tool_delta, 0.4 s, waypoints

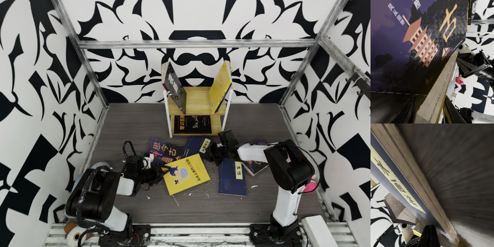R 92 863 467, -71 68 18, 43 62 -65, 0. L -85 855 384, 78 47 42, 42 -88 19, 33. Camera 891, 0 78 62, 100 0 0

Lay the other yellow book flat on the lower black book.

R499500500500499499500 L514556484485501495467
